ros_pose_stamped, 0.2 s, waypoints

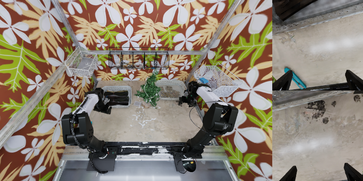R 340 -369 113, 0 0 -100, -18 -98 0, 85. L 285 338 98, -1 1 -100, -25 -97 0, 90. Camera -47 67 800, 63 0 -78, 0 -100 0
right_pose: {position: {x: 0.3401, y: -0.3690, z: 0.1129}, orientation: {x: 0.996, y: -0.093, z: 0.001, w: 0.001}}
right_gripper: {position: 0.0852}
left_pose: {position: {x: 0.2845, y: 0.3383, z: 0.0984}, orientation: {x: -0.992, y: 0.125, z: 0.005, w: 0.002}}
left_gripper: {position: 0.0903}

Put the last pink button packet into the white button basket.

right_pose: {position: {x: 0.3272, y: -0.3721, z: 0.1237}, orientation: {x: 0.995, y: -0.100, z: -0.002, w: 0.002}}
right_gripper: {position: 0.0858}
left_pose: {position: {x: 0.2844, y: 0.3380, z: 0.0984}, orientation: {x: -0.992, y: 0.126, z: 0.006, w: 0.002}}
left_gripper: {position: 0.0905}
